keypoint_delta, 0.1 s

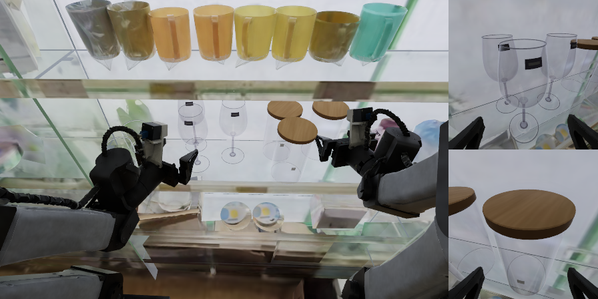R 292 413 475, -18 19 96, 98 0 19, 93. L -120 394 415, 45 9 89, 89 0 -45, 93. Camera 513, -1 69 72, 100 1 0

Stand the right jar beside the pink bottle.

R497499528502499502502499500 L500500500500500500500500500
